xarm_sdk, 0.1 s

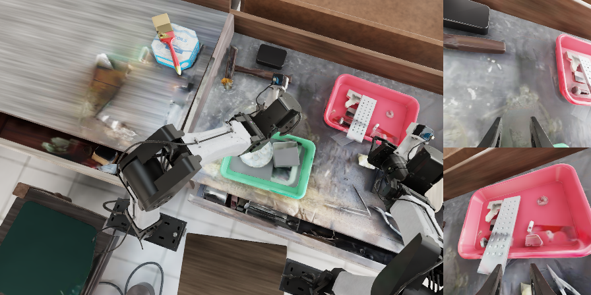R 415 -290 69, 77 18 -61, -5 -93 -35, 32. L 420 -11 73, 70 -23 -67, -1 -95 32, 31. Camera 29 39 892, 27 9 -96, 33 -94 0
right.set_servo_cartesian([414.6, -290.4, 69.5, -149.7, -45.4, -25.9])
right.set_gripper_position(290)
left.set_servo_cartesian([419.7, -11.1, 72.6, 154.5, -41.6, 17.3])
left.set_gripper_position(282)

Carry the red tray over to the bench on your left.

right.set_servo_cartesian([436.3, -311.7, 70.9, -148.6, -44.9, -25.4])
left.set_servo_cartesian([435.1, -40.0, 69.9, 156.0, -39.2, 15.3])
left.set_gripper_position(285)
